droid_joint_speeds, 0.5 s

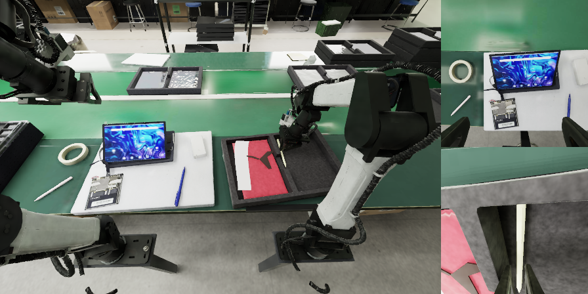R joints -5 110 73 -55 -12 -5, 337 -274 43, -1 21 -98, 0 -98 -21, 15. L joints 13 77 99 -83 5 11, 279 331 324, 49 2 -87, 3 -100 -1, 94. Camera -85 -16 588, 62 -1 -78, -2 -100 0

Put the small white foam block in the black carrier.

[0.76, 0.03, 0.36, -0.15, 0.15, 0.60, 0.50, 0.00, 0.00, 0.00, 0.00, 0.00, 0.00, 0.00]
